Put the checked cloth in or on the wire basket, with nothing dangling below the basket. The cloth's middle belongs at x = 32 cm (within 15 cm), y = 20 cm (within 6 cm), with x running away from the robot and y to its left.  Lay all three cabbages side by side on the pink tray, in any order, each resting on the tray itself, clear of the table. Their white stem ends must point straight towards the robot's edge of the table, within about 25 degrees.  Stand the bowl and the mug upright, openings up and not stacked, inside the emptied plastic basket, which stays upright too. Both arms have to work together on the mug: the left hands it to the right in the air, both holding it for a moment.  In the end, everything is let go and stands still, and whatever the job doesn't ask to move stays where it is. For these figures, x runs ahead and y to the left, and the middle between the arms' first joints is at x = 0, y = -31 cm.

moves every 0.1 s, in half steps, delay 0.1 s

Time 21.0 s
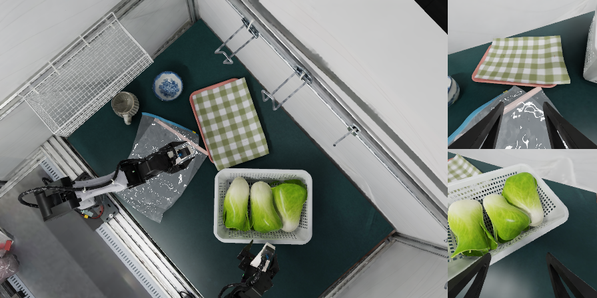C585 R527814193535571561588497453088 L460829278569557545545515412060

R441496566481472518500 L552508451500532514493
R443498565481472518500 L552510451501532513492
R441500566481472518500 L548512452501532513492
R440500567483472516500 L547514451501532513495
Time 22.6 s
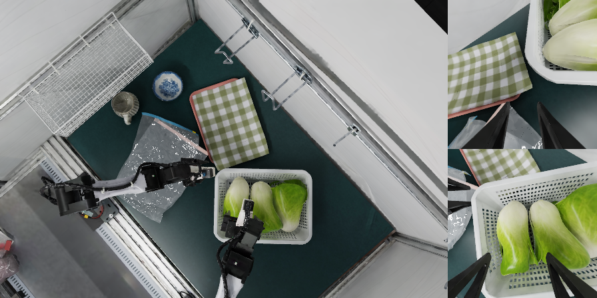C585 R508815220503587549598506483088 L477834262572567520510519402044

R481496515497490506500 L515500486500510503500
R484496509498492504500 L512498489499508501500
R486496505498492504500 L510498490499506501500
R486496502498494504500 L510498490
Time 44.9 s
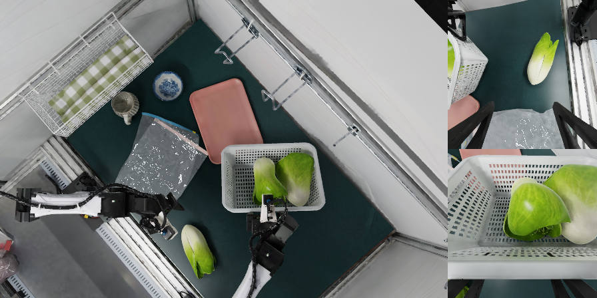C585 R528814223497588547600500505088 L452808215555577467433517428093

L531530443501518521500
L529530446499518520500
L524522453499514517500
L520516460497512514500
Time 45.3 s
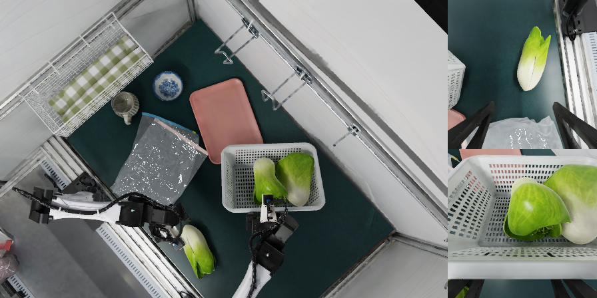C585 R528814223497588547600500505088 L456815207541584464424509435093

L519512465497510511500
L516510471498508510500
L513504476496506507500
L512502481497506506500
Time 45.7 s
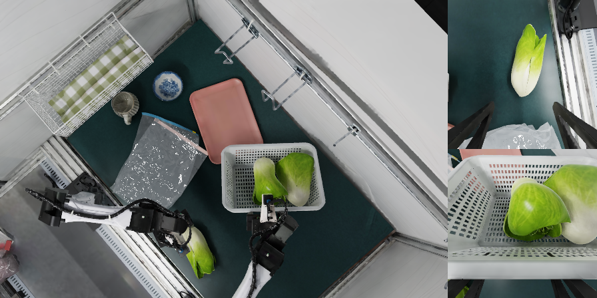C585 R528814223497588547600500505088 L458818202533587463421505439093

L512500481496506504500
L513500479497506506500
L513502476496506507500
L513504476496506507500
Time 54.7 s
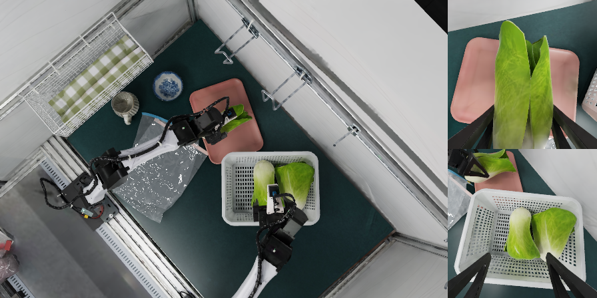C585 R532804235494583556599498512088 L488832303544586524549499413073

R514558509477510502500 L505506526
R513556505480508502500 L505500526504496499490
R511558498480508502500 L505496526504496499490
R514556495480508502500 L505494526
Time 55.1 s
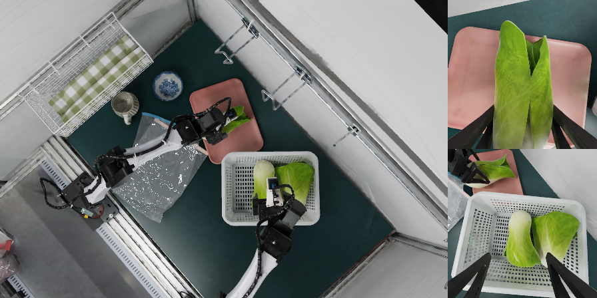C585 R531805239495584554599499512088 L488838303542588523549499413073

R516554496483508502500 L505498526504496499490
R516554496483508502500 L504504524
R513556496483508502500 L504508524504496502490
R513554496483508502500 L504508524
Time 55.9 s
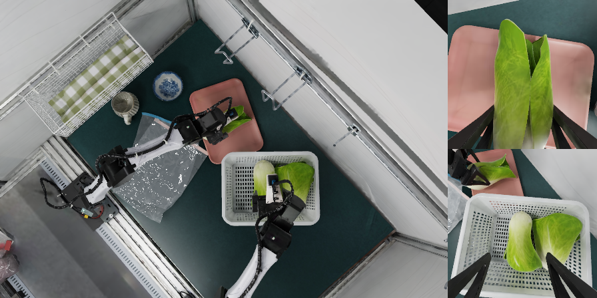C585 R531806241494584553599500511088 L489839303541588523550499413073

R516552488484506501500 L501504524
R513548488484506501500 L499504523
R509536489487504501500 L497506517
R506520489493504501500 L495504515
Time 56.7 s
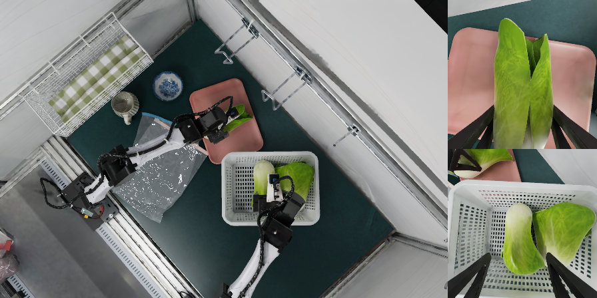C585 R532814240495589546600502508088 L490839305542588523550499413073

R501490501 L494502511
R500488503 L495502510
R500488503 L495502510
R500488503 L495502510
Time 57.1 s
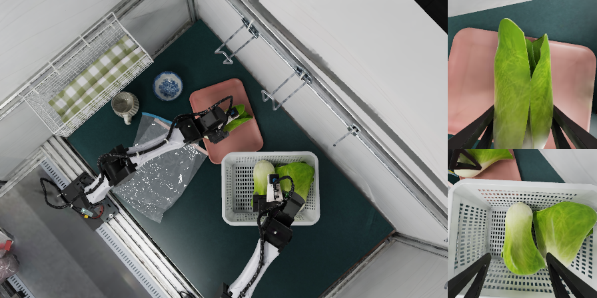C585 R532814240495589546600502508088 L490839305542588523550499413073

R500488503 L495502510
R499488501 L495502510
R499488501 L495502510
R499490501 L495502510
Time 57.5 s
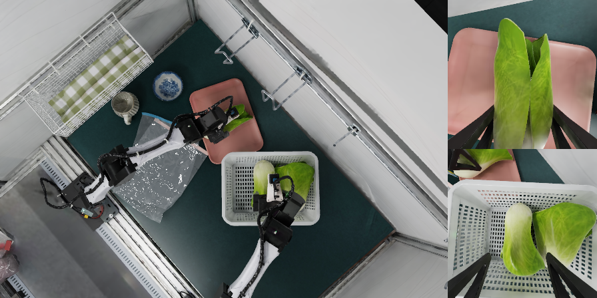C585 R533814240495589546600501508088 L490839305542588523550499413073

R500490500 L495502510
R500492500 L494502508
R500494500 L495502510
R499496501 L494502508
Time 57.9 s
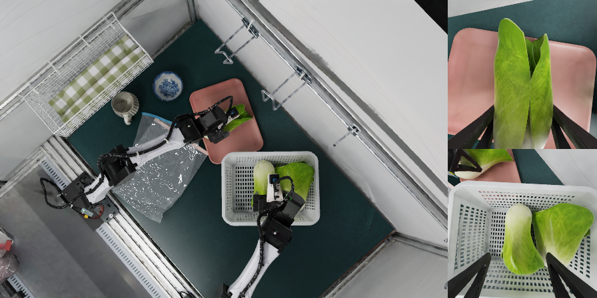C585 R533813240495588547600501508088 L490839305542588524550499413073

L494502508
L494502508
L494502508
L494502508
L494502508
L494502508
L494502508
L494502508
L494502508
L494502508
L494502508
L494502508
R496512507500504500500 L494502508
R491524517500508500500 L494502508
R488548531500514500500 L494502508
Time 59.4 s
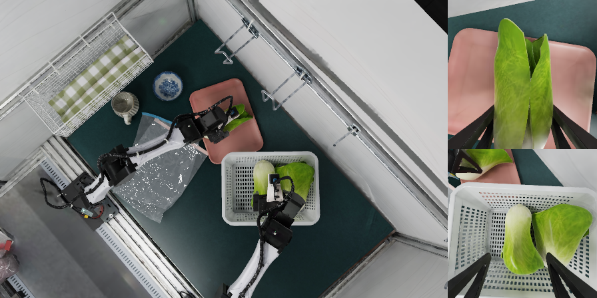C585 R533813240496588548600501507088 L490839305542588524550499413073

R482570545499518499500 L494502508
R483586552497518497500 L494502508
R493588554497516497500 L494502508
R507594551496512496500 L494502508
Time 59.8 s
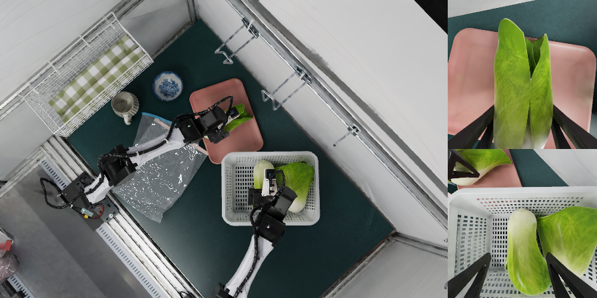C585 R528818245498587549600502501088 L490839305542588524550499413073

R516612546494510497500 L494502508
R514614536490506498500 L494502508
R510600531492504497500 L494502508
R506572524494502497500 L494502508
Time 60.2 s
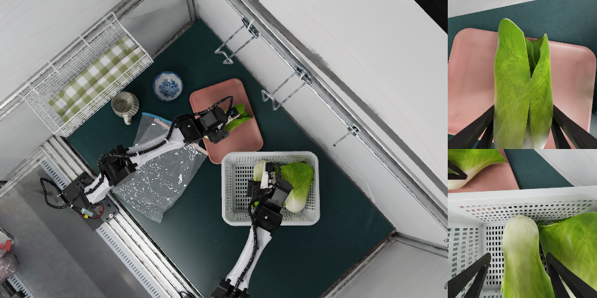C585 R529827251499587549600502497088 L490839305542588524550499413073

R505552517496502496500 L494502508
R505542514 L494502508
R504542510496502496500 L494502508
R503542509494502497460 L494502508
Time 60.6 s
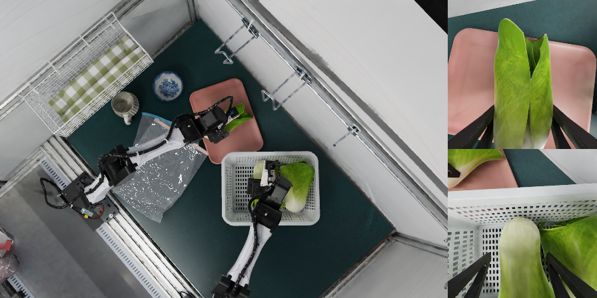C585 R529830253500587549600502497088 L490839305542588524550499413073

R503544506494502497460 L494502508
R501544504493502498460 L494502508
R496546498490500501460 L494502508
R496542496491500503460 L494502508
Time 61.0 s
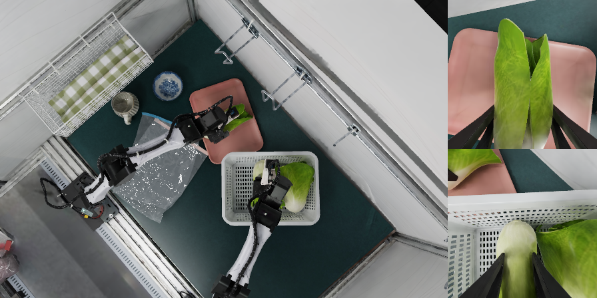C585 R530829255503585552600499497032 L490839305542588524550499413073

R496552484486500505478 L494502508
R488548476484500509500 L494502508
R487544474484500509500 L494502508
R487538477486500508500 L494502508
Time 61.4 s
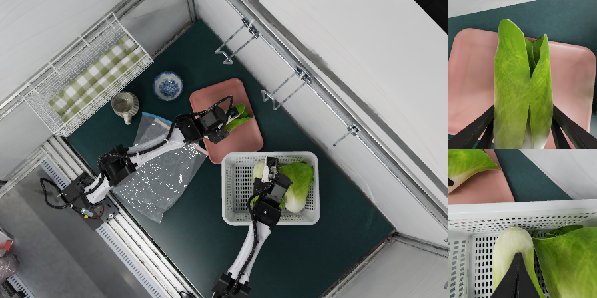C585 R532830257505584554600496496000 L490839305542588524550499413073

R485538475486500508500 L494502508
R485538475486500508500 L494502508
R485538475486498508500 L494502508
R485520475488498508500 L494502508
R485500475490498510500 L494502508
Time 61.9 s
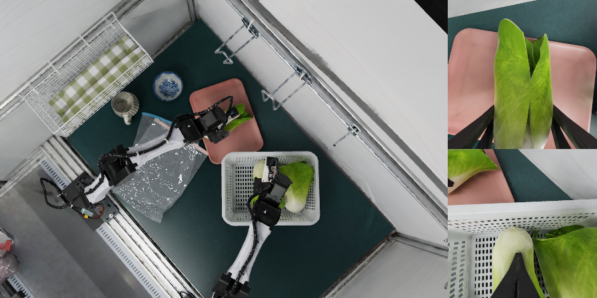C585 R532830257505584554600496496000 L490839305542588524550499413073

R485466473494498508500 L494502508
R485434473498498507500 L494502508
R487402477504498507500 L494502508
R491374478510500505500 L494502508
R487358477514498500500 L494502508
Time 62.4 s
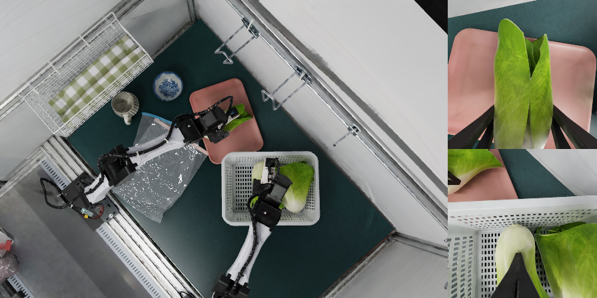C585 R530827255502586551600500496000 L490839305542588524550499413072

R481350477519496496500 L494502508
R455342458519488491500 L494502508
R461342468523488489500 L494502508
R471354481524490488500 L494502508
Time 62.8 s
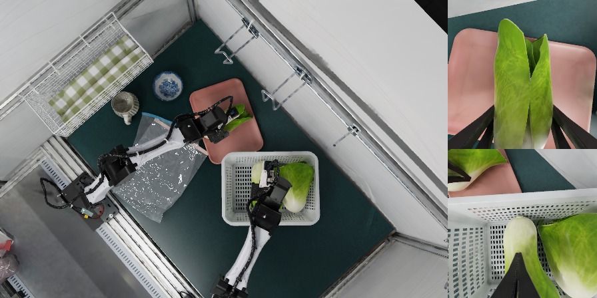C585 R526821250499588547600502497000 L490839305542588524550500413072

R461356476525484485500 L494502508
R448378459519482485500 L494502508
R432380443517478484500 L494502508
R430368443522476482500 L494502508
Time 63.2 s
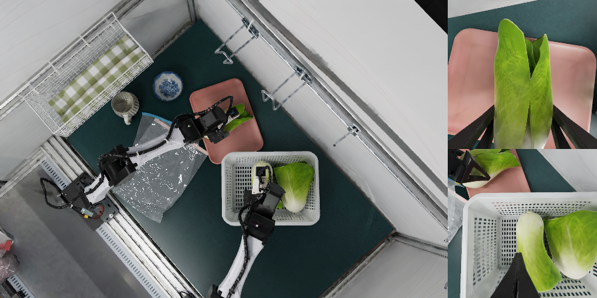C585 R519814244498589546600501503000 L490839305542588524550500413072

R454374463525482482500 L494502508
R460388463525482482500 L494502508
R455406458522482485500 L494502508
R441412446520480486500 L494502508
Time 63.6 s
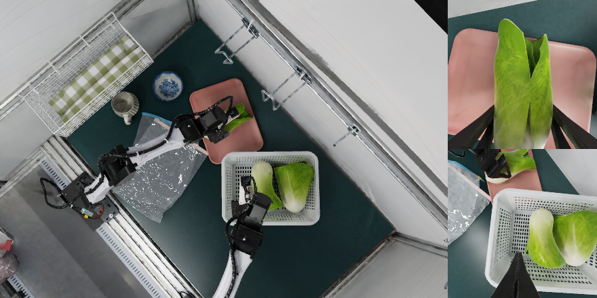C585 R510807237496588547599498512000 L490839305542588524550500413072

R454404463525482485500 L494502508
R454404466527482485500 L494502508
R452414460527482488500 L494502508
R439426450526480489500 L494502508
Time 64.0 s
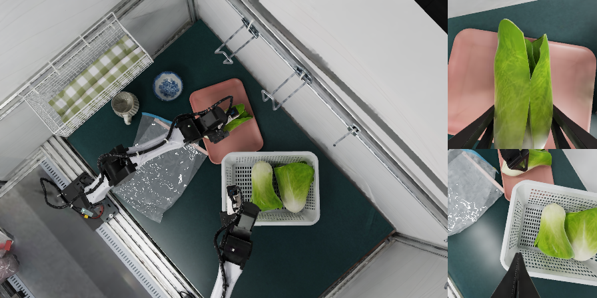C585 R501805229493589545598497520000 L490839305542588524550500413072

R454424466526484489500 L494502508
R453426470527484491500 L494502508
R450436470527484494500 L494502508
R438450457523482495500 L494502508
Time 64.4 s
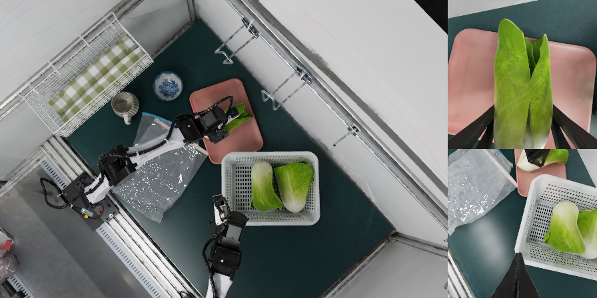C585 R492805221491589544596497527000 L490839305542588524550500413072

R453442470526486495500 L494502508
R454446477527484497500 L494502508
R453456476528484498500 L494502508
R440470468525480501500 L494504508
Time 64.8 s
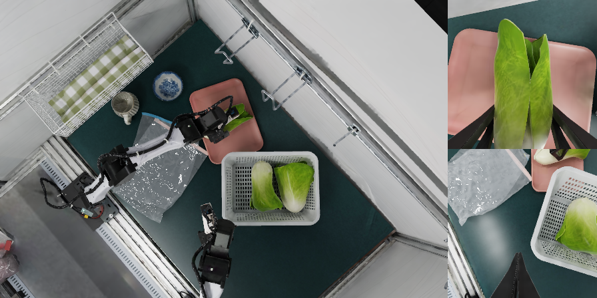C585 R483808214487590541594498534000 L490839305542588524550500413072

R451460480525484501500 L494502508
R455464493531480501500 L494502508
R453478497534476501500 L494502508
R445494491532470502500 L494504508
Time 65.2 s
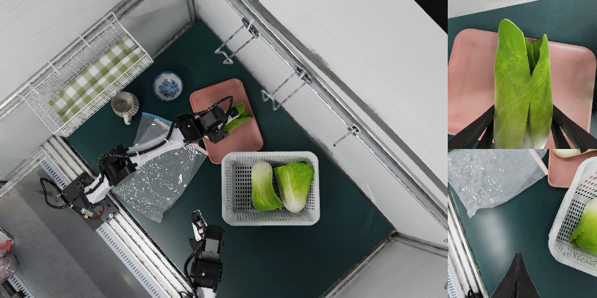C585 R475813207484591539591499541000 L490839305542588524550500413072

R445502500537464501500 L494502508
R452502513542460501500 L494504508
R458502523544462503500 L494502508
R468500530539466504500 L493504507
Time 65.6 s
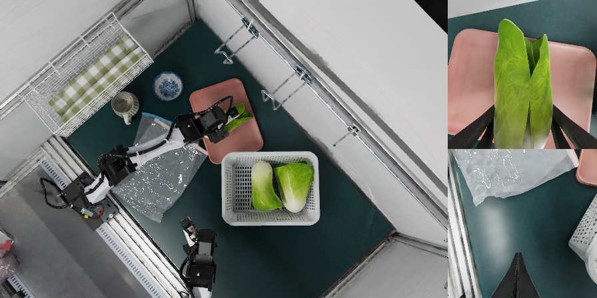C585 R468826201477590536584500554000 L490839305542588524550500413072

R475496537534472504500 L494502508
R479496536528476504500 L493504507
R483486532525482504500 L493504507
R486482529520486503540 L493504507
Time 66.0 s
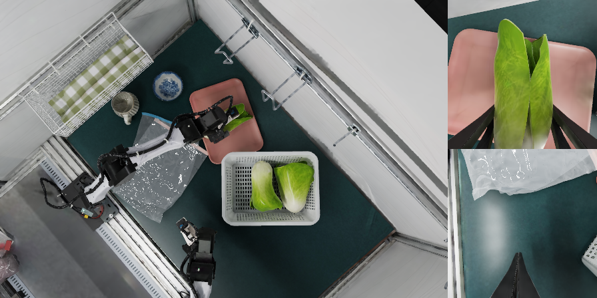C585 R465834202472589536578500562000 L490839305542588524550500413072

R489478529518490505540 L493504507
R491480528515492505539 L493504507
R492476527515492505516 L493504507
R492470527517494503508 L493504507
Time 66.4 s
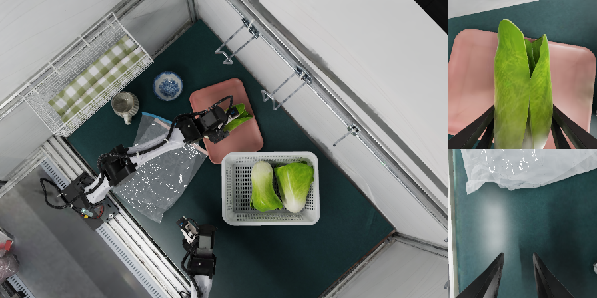C585 R464839202471590532577502564050 L490839305542588524550500413072

R493468528517494503500 L493502507
R493468528517494503500 L493504507
R495470530517494503500 L493504507
R493468531518494505500 L493504507
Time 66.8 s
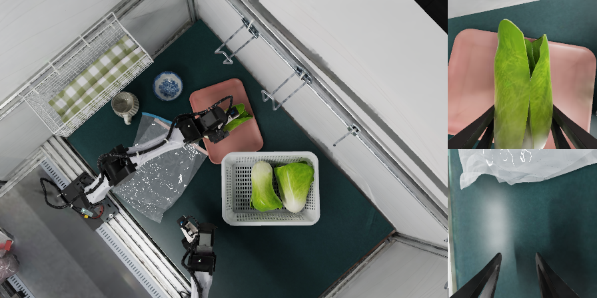C585 R464842201470591529577505564054 L490839305542588524550500413072

R495460532520494503500 L493504507
R495454532523494504500 L493504507
R493450534523494504500 L493504507
R493450534523494504500 L493504507
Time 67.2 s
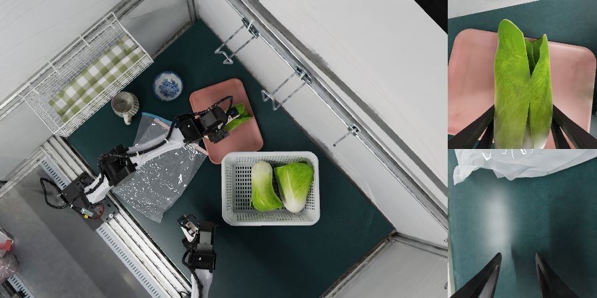C585 R464844201470592527577506564054 L490839305542588524550500413072

R495450532523494504500 L493504507
R495450532523494504500 L493504507
R495452532523496504500 L493504507
R496458525520498503500 L493504507
R499470517513498502500 L493504507
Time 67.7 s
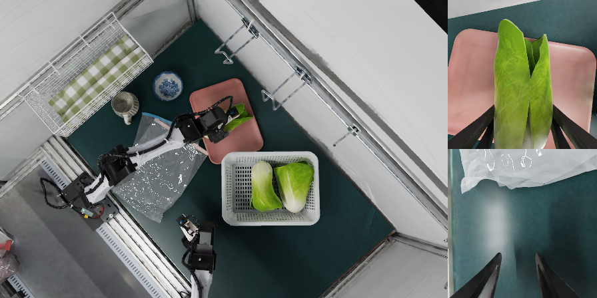C585 R464841203469590532575503566054 L490839305542588524550500413072

R501486507 L493504507
L493504507
R503504497 L493504507
R502506496 L493504507
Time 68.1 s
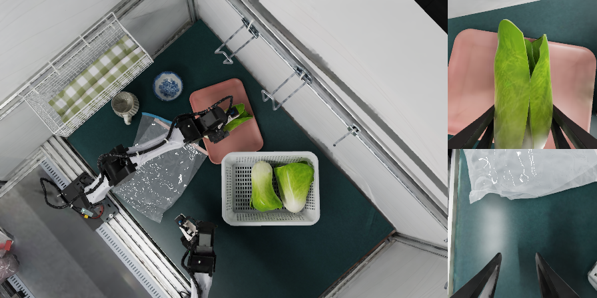C585 R463837205468588536575500567054 L490839305542588524550500413072

R502506496 L493504507
R502504496 L493504507
R502504496 L493504507
R502504496 L493504507
R502504496 L493504507
R502504496 L493504507
R500504497 L493504507
R506490503500504500500 L493504507
R511474512500506500500 L493504507
R520440528504512499500 L494504505
R533410543509518497500 L493504507
R545392551509524495511 L493504507
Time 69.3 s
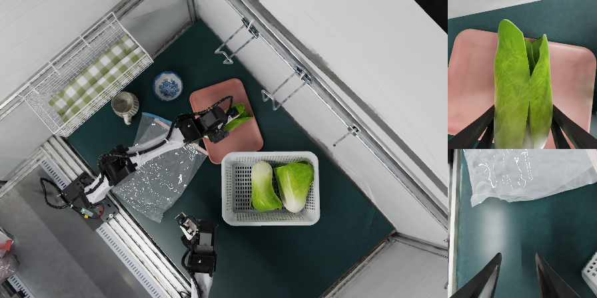C585 R464833208468587537576500565054 L490839305542588524550500413072

R557388548507528493511 L493504507
R572396547504532493515 L493504507
R585410546500536494510 L493504507
R588444541494534497515 L493504507
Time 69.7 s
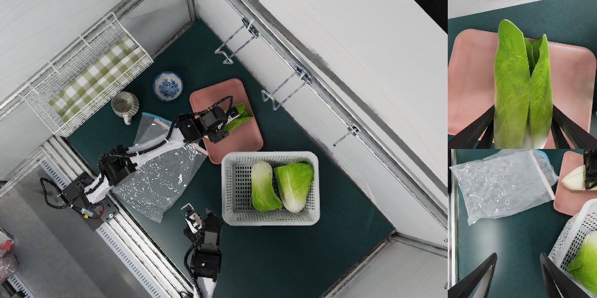C585 R472812219475584549583493556071 L490839305542588524550500413072

R585472535489532500510 L493504507
R581490528486530500505 L493504507
R583494529487528501507 L493504507
R584494531492528500507 L493504507
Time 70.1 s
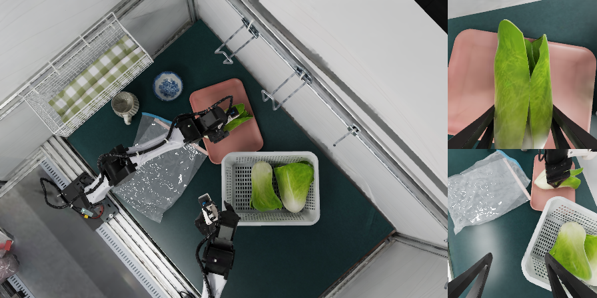C585 R485804226482584551590493543085 L490839305542588524550500413072

R588496532493528501500 L493504507
R588504532492528500500 L493504507
R590508534492528500500 L493504507
R590514531492528500500 L493504507
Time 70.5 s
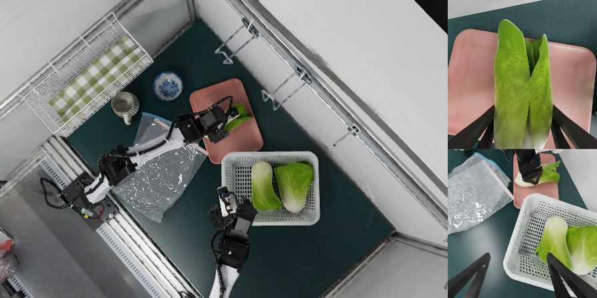C585 R499802232488585552595494531090 L490839305542588524550500413072

R590522528492528500500 L493504507
R591528527490528501500 L493504507
R588530527490526501500 L493504507
R565526516493520501500 L493504507
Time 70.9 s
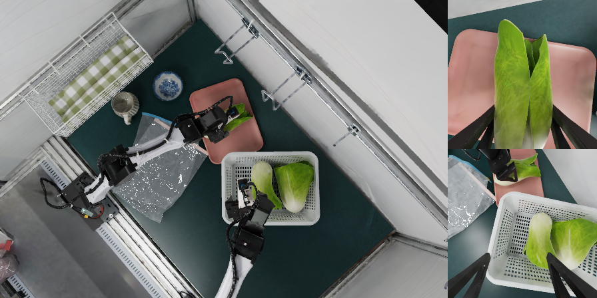C585 R512804238494586551598495519090 L490839305542588524550500413072

R555528512493518501500 L493504507
R546528509493516504500 L494504505
R550526516494516503500 L493504507
R548530513494516503500 L493504507
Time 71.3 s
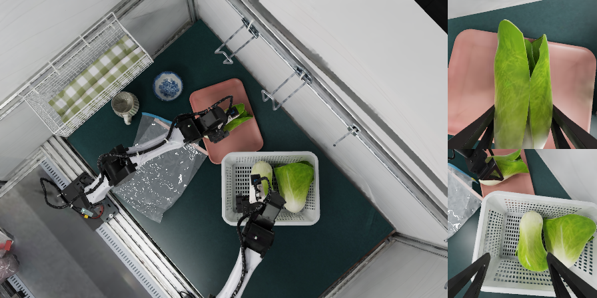C585 R520806241497587550599497512090 L490839305542588524550500413072

R539530507494514503500 L493504507
R530524505494512503500 L493504507
R525518506496510501500 L494504505
R525518506497510500500 L493504507
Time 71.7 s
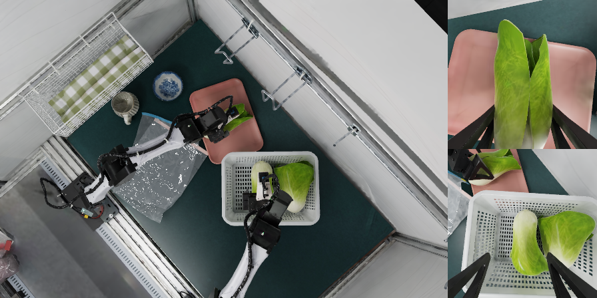C585 R525809242497587549600499508090 L490839305542588524550500413072

R527522505496510501500 L493504507
R528524504497510503500 L493504507
R530526505497510503500 L493504507
R523524504497508503500 L493504507
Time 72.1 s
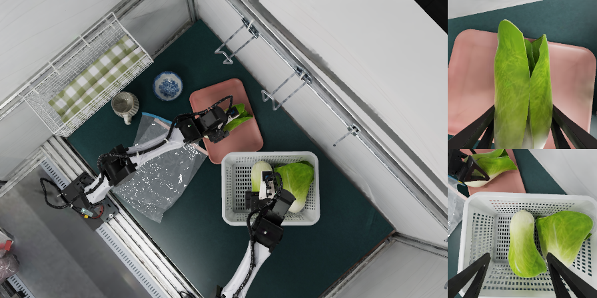C585 R527810242498587548600500505090 L490839305542588524550500413072

R517518506499506501500 L493504507
R511514506 L493504507
R508512506 L494504505
R508510506 L493504507
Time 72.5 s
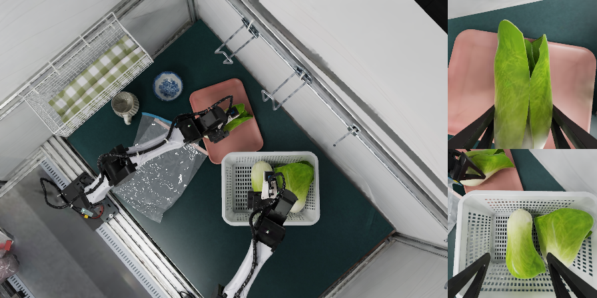C585 R528811242498588548600500503090 L490839305542588524550500413072

R508510506 L493504507
R508510506 L493504507
R507508502 L493504507
R507504502 L494504505
R504500502 L493504507
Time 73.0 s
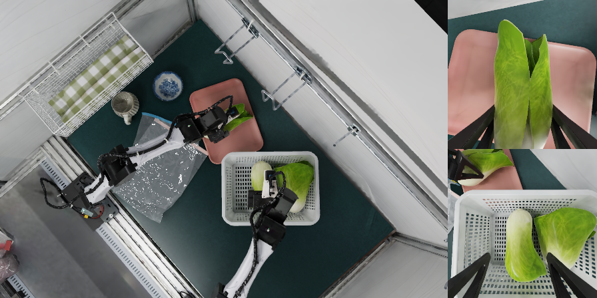C585 R529812243498588547600501502090 L490839305542588524550500413072

R504498502 L493504507
L493504507
L494504505
L494504505
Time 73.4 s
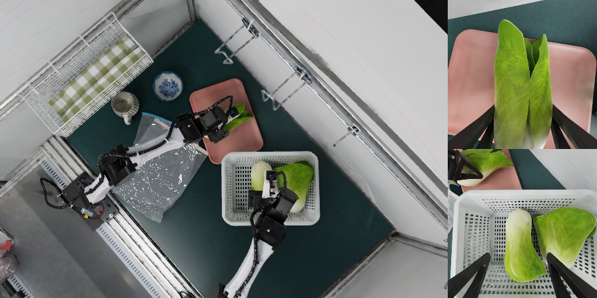C585 R529812243498588547600501502090 L490839305542588524550500413072

L493504507
L493504507
L493504507
L493504507
R497516503497502500500 L493504507
R493534504496504498500 L494504505
R490564510494506500500 L493504507
R484588509490508501500 L494504505
